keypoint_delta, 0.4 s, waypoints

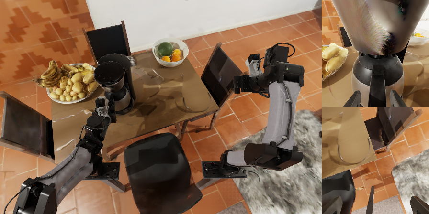R 366 576 464, -2 87 49, 100 1 2, 92. L -244 726 467, 7 14 99, 100 -1 -7, 42. Camera 885, 1 85 53, 100 -2 0

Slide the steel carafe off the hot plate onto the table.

R500500500 L502501516501504498511502500
